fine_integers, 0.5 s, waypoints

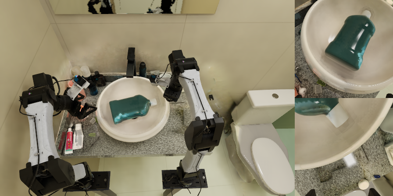R 339 -171 228, 17 8 -98, 91 -40 13, 63. L 270 199 274, 43 -56 -71, -71 -69 12, 95. Camera -144 -37 940, 55 -2 -84, -2 -100 1
33937,-17083,22825,25874,17057,2989,6254,26969,19919,27364,24034,-9474,9130,9460

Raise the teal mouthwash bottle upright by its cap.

36693,-12200,19497,21597,22495,1577,6158,26119,17335,28816,20512,-11644,11521,9460
